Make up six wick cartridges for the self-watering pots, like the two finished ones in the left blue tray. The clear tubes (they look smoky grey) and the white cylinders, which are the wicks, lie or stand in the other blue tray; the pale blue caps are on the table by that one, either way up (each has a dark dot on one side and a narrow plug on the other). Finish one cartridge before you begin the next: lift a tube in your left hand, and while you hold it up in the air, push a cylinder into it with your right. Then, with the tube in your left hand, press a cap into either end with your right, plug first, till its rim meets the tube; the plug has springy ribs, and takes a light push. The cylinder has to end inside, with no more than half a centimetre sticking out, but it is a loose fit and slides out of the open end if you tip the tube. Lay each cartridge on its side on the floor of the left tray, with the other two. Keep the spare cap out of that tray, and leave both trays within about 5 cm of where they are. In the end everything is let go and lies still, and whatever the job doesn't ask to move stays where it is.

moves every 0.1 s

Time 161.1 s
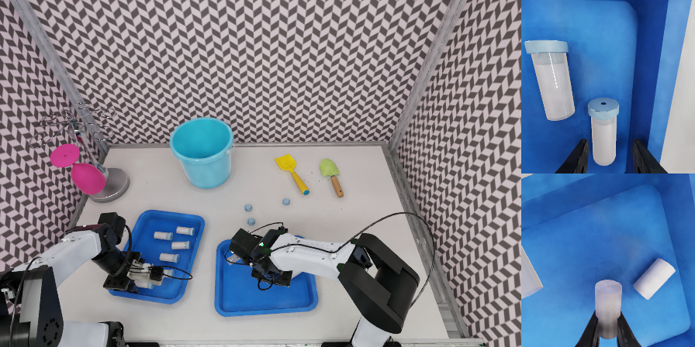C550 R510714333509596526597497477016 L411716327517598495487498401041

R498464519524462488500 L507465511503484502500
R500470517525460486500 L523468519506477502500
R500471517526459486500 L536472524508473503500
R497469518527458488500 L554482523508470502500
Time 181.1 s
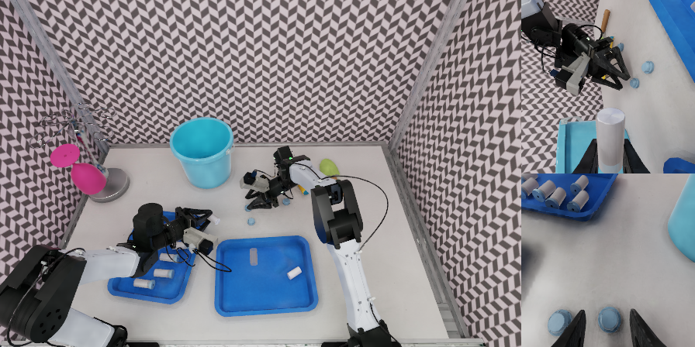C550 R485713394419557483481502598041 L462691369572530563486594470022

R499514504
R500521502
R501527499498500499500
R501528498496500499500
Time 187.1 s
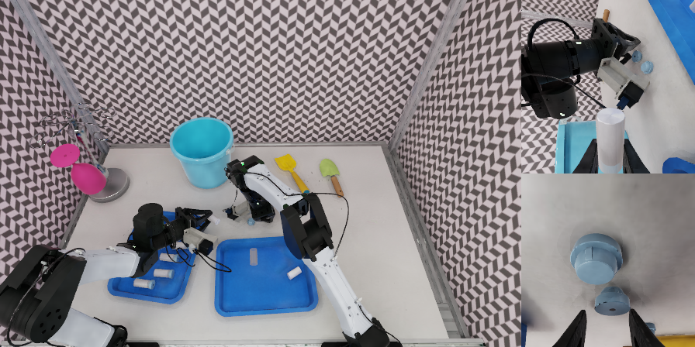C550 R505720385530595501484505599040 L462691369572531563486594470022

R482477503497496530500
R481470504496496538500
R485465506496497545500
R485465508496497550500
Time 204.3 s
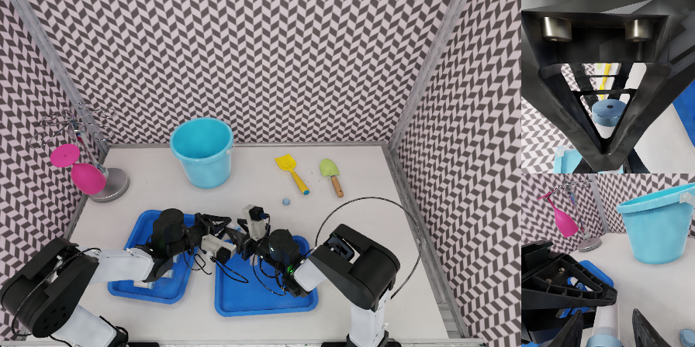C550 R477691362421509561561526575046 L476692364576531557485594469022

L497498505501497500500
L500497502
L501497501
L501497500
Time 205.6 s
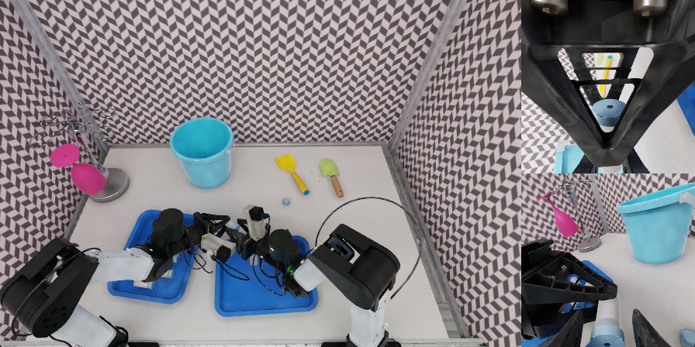C550 R477691362421509561561526575046 L475692365575531559485594470022

hold
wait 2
R506500494 L499500501500501500500
R512498489 L497500502500503500500
R520498481 L490508505497501502500
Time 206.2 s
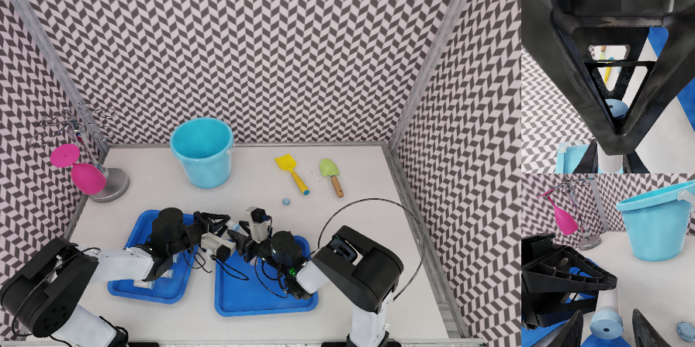C550 R479691360422511561561526574046 L475691365576530558486594470022

R523498477500499499500 L484517508494500504500
R518509475498495495500 L478531498486499509500
R511518476496491490500 L475542486479499514500
R513530472494484482489 L462541475472497518500
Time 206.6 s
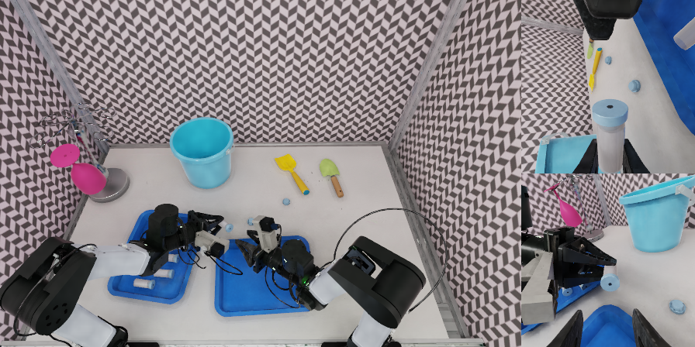C550 R484692352420515557559526576044 L469698366572541556482589459022

R520539466493477475489 L450532470468494520500
R529534469494474471493 L436520471466491522500
R532528472495470469500 L429520469463489524500
R532527472495468468500 L424526464458489526500
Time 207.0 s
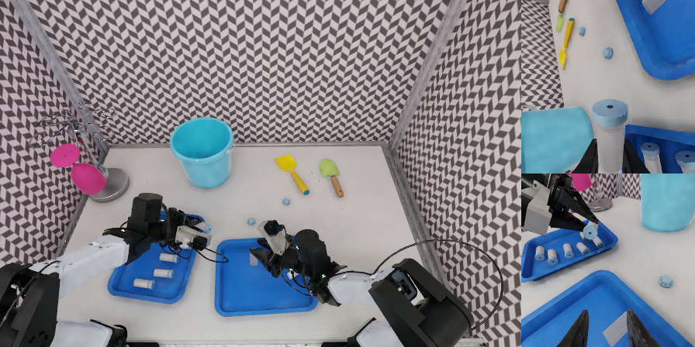C550 R494696348417536543550513586036 L451697365557564551476573436022

R530526471495466467500 L422531458454488527500
R530527469493464465500 L420530457452488528500
R532526468493463464500 L419529458452487527500
R533522470493463465500 L424529462455488524500
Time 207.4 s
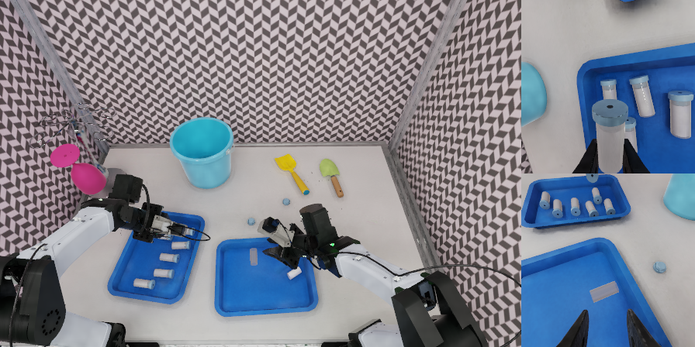C550 R502698347425562522526498596036 L427700363532589532478540411022

R535524470491464464500 L430527466459489522500
R537525469490465463500 L447525469466493517500
R540523472491466462500 L459524472471495512500
R541520475492467462500 L476520470478499508500
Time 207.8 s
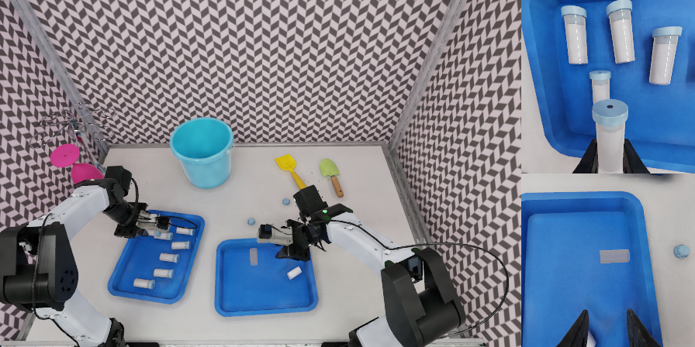C550 R510702345447585500495497600036 L411706362516598511486513402022

R541519478492467462500 L486516471483501505500
R540518479492468463500 L493510473487502503500
R538516480492469463500 L496508476489502502500
R535516481492471465500 L496508477489502502500
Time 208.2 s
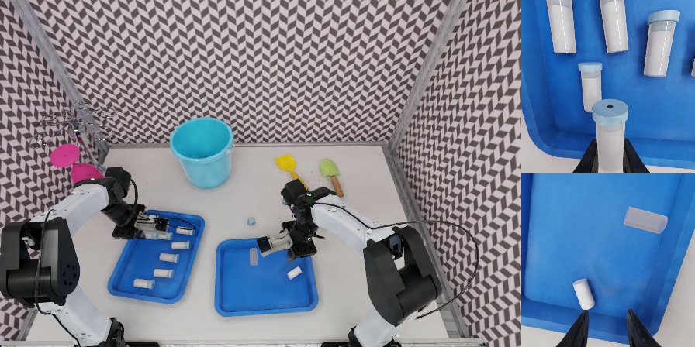C550 R518706344480597489467504594036 L409707361514599508486510401022

R531515484493473468500 L497507477489502501500
R526517484493478474500 L497507477489502501500
R522518484492483479500 L497507477489502501500
R518515485492489485500 L497506479491502501500
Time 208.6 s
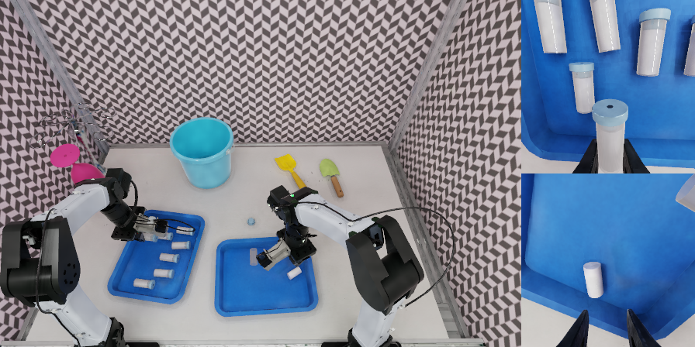C550 R523711342505599487451514586036 L409708359514599503485505401022

R515513486492493489500 L498504483493502501500
R513508486492495492500 L499503488495501500500
R511506486492497494500 L500502492497501500500
R510506485492497494500 L500502496
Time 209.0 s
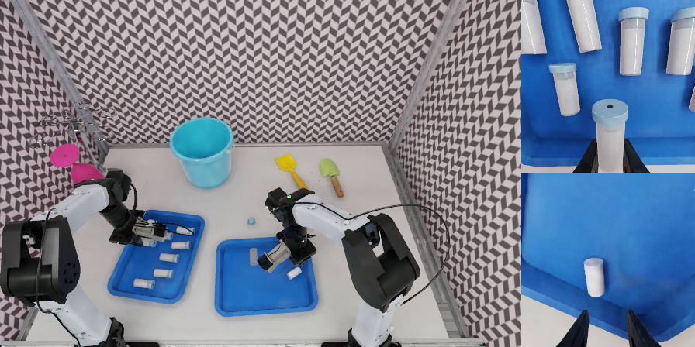C550 R524712343509599487449515585036 L409709356513599498484500401022

R509506485491497494500 L501501498
R509506485491498495500 L501500500
R509506485491498495500 L501500501
R508504487493498496500
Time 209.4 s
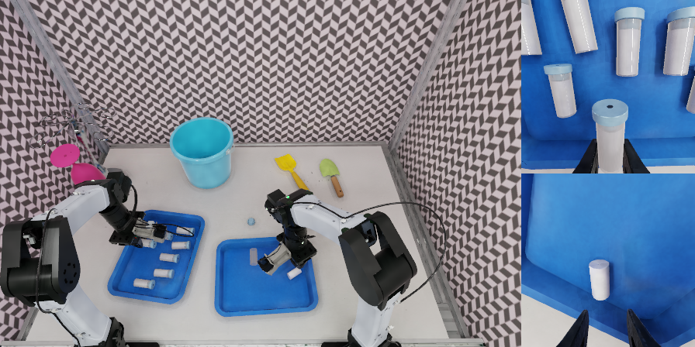C550 R525713341511598484448520583036 L409709355513599498484500401022

R506501490495499497500
R504500493496499498500 L500499502
R502501495 L500499502
R501501498 L500499502
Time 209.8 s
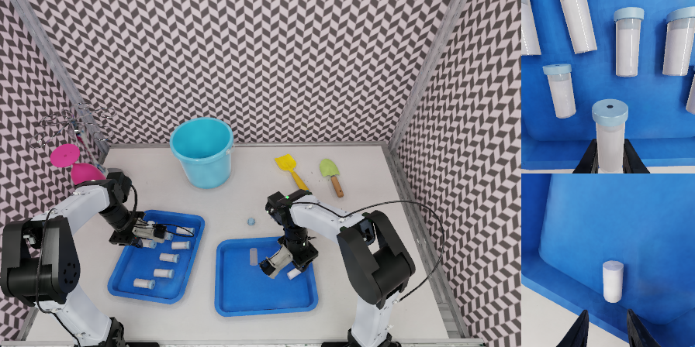C550 R526713339514597480448525582036 L409709355513599497484500401022

L500499502
L500499502
L500499502
R498502503502501501500 L500502505502500500500
R496505505503501502500 L500505509504500500500
R496511504503501502500 L500512508503500500500
R495515504503501502500 L500520506
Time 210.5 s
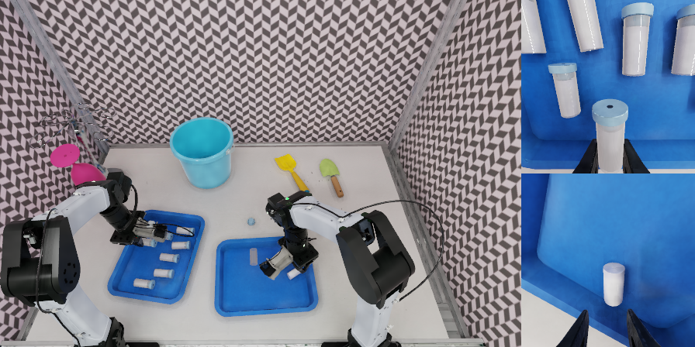C550 R526715338514597480448525582036 L408711356513599500484502401022

R496518503502501501500 L500525501
R496519502501501501500 L500526499499500500500
R497515502 L500520500
R497511502 L500515501500500500500
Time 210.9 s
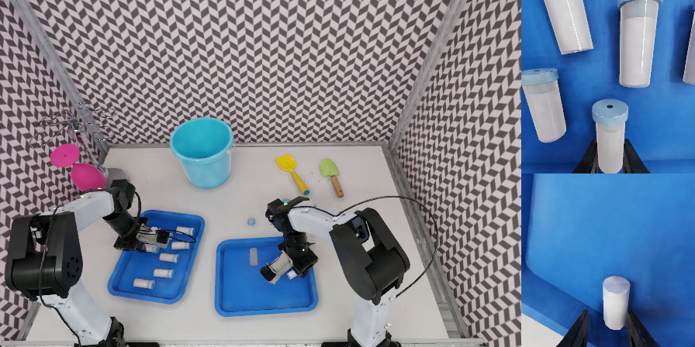C550 R527720337515596478448526581036 L409718355513599498484500401022

R496506504 L500509502
R495504505 L500506502
R495503505 L500504501
R495503505 L500503501
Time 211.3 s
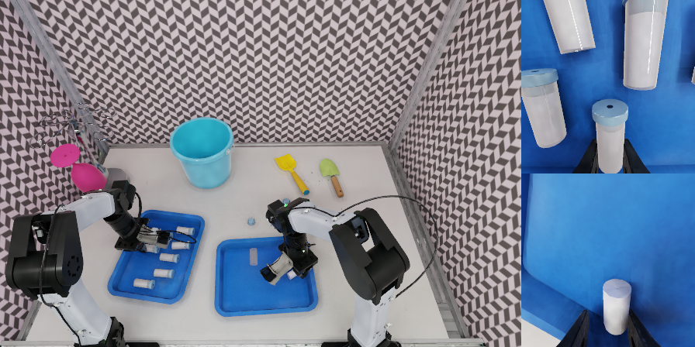C550 R527721337515597479448526581036 L409719356513599499484501401022

R495503505 L500503500
R495503505 L500503500
R496502505 L500503500
R496502504
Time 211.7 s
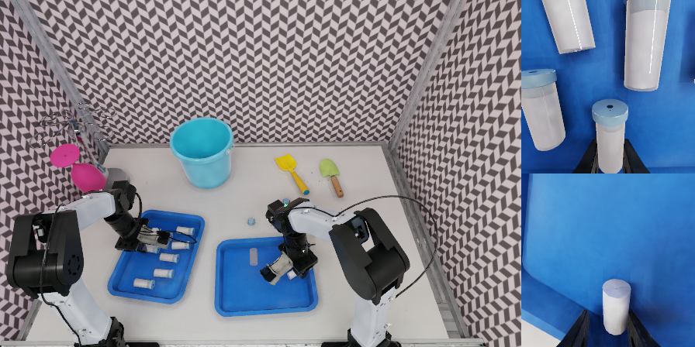C550 R527721337515597479448526581035 L409719356513599498484500401022

R496502504
R496502504
R497502504
R497502503
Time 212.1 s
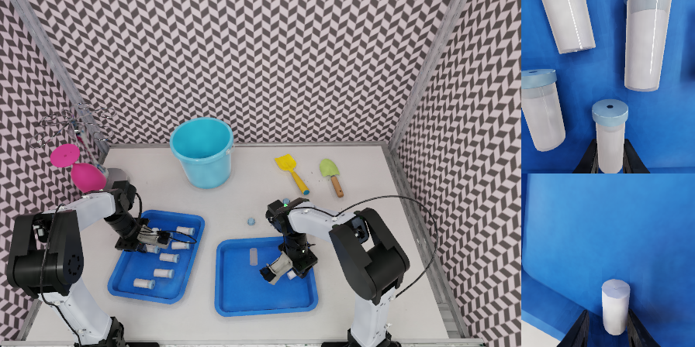C550 R527721337515597479448526582035 L409719356513599498484500401022

R497502503
R497502503
R497502503
R497502503
R497502503
R497502503
R497502503
R497502503
R497502503501500501478 L500500499499500500520
R497502503501500501478 L500500499499500500520
R499501500500500500489 L500500500500500500513
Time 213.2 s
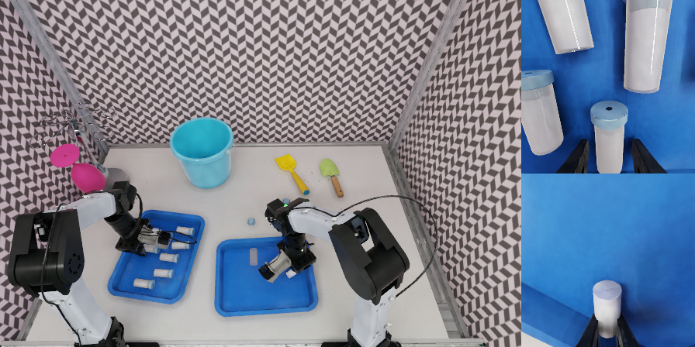C550 R525721339513598482448522583015 L409720355513599498484500401041

R502500496
R502500496 L500498500
R502500496 L500498500
R502500496
R502500496
R503499494497499498500 L500498499
R505498492496499498500 L500498498499500500500
R504493493496499498500 L500496495
R503488494496499498500 L501493493497500500500
R499478500501498502500 L501485492496497500500
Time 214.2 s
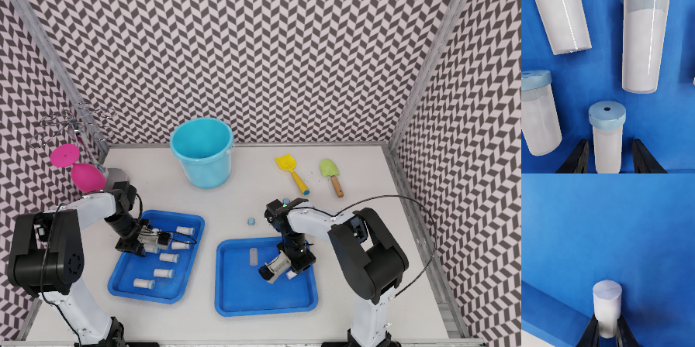C550 R525721338514597480448524582015 L409720355513599496484499401041

R495469508507497507500 L501477493496495500500
R492459515517495515500 L505466501499487500500
R490449520526493522500 L510459510503480501500
R492450518531492527500 L525462510504469501500
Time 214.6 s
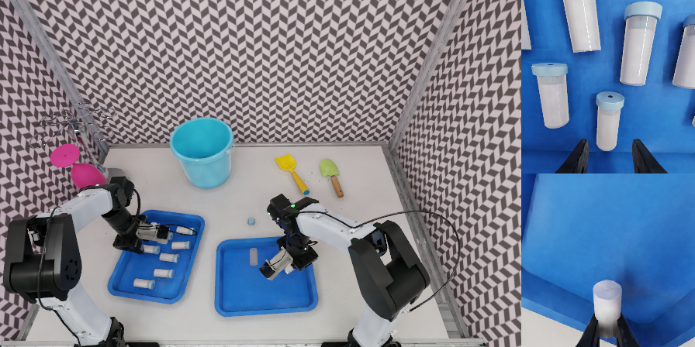C550 R523712340501600495443505582015 L410712355513599498495498400041

R493455517533491529500 L540469507504461500500
R493459517535491531500 L556481500502455499500
R491458519538490532500 L563489496501450499500
R492456519540491532500 L566496493501446499500
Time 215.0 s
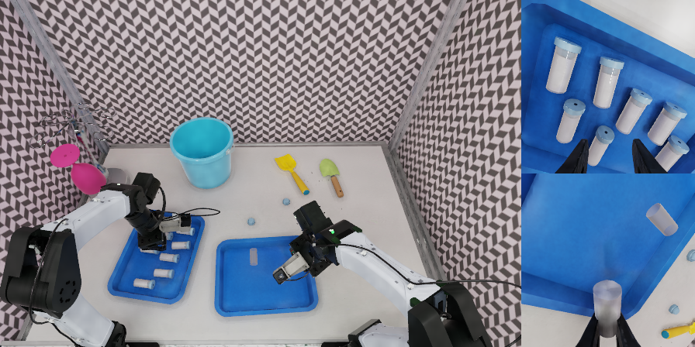C550 R523703340473593523442465574015 L428707353511599503530500404041

R494454520541491531500 L566498495502444499500
R497458518536493527500 L565497498503442499500
R499462517533495523500 L565496500504442499500
R498469514526496516500 L565497500504442500500
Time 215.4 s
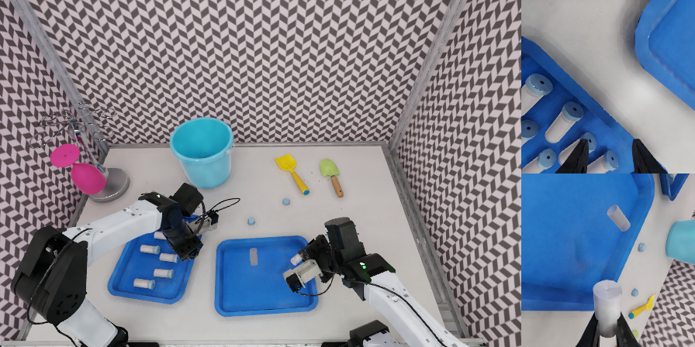C550 R525696342451574546453433558015 L450708347506600507569501427041

R499474512521497512500 L567498502505442500500
R498476511516498508500 L568497503505443500500
R499478511513499505500 L568497503506444500500
R498479510511499503500 L567498503506450499500
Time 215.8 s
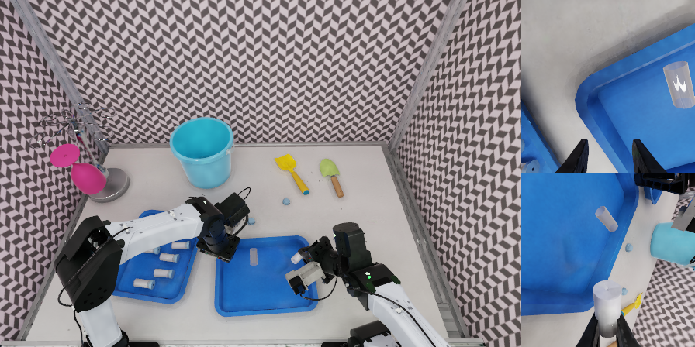C550 R524695343446567550456426551015 L474708346501599511594503466041

R499481509510499503500 L566500502505455499500
R500482509509500502500 L553504503505465499500
R501482508509500502500 L542507504504473500500
R501485507507500502500 L520508504503481501500
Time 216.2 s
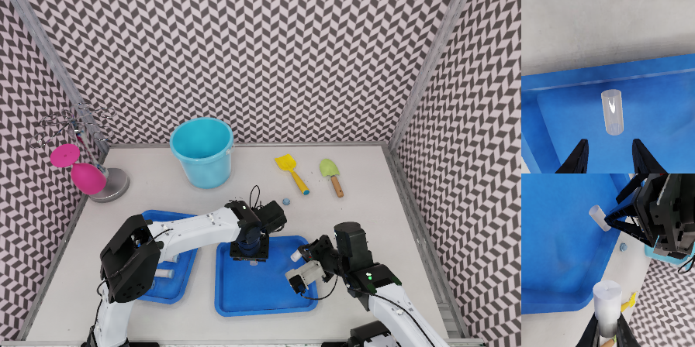C550 R524692344445564553457423548015 L492710345499599514600501495041

R501489506505500501500 L508507504503487502500
R500493504 L501504504503492502500
R499495502 L501502504503495502500
R500496502 L501502504503497502500
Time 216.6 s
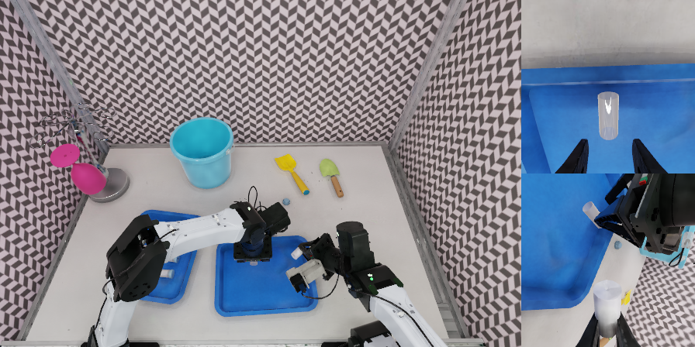C550 R524691345444562555457422545015 L493711345498599514600502502041

R500496502 L501502504503498502500
R500497502 L502502504503499502500
L502502504502499502500
L502501503
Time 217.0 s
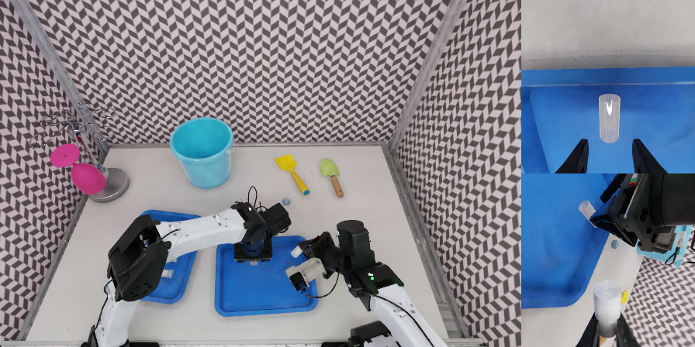C550 R524689345444561556458421544015 L493712346497599514600503503041

L502500502
L501498501
L501498501
hold
